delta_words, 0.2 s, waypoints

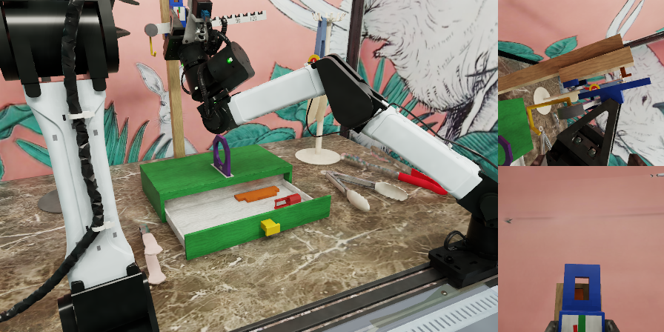R -143 1 817, -31 -73 60, 88 1 48, 28. L -231 4 744, 52 20 83, 41 -91 -4, 54. Camera 410, 0 38 92, 100 0 0

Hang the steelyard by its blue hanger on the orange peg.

R left 5 down 3 away 5 tipright 1 close 28 L right 0 tipaway 0 close 1
